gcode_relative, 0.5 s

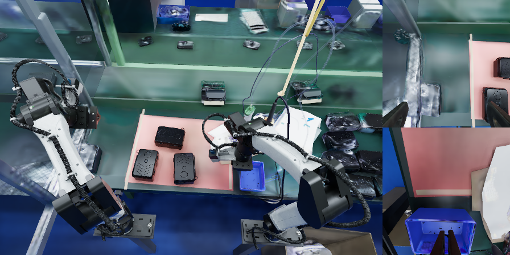R 209 -139 90, 0 2 -100, 100 -3 0, 5. L 279 395 267, 61 -1 -80, -1 -100 1, 94. Camera -164 23 891, 56 2 -83, 5 -100 1

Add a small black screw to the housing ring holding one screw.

T1 G91 G1 X9.9 Y61.5 Z0.8 A2.9 B-0.2 C0.8 S0.0
